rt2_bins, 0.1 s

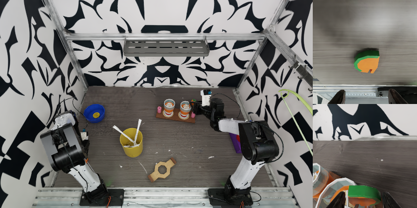R 482 -185 130, 83 43 -35, 34 -89 -30, 46. L 173 437 63, -39 -1 -92, 2 -100 0, 52. Camera -151 59 883, 64 -1 -77, -1 -100 1

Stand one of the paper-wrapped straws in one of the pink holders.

0 122 125 128 126 131 129 126 128 128 128 128 128 128 106
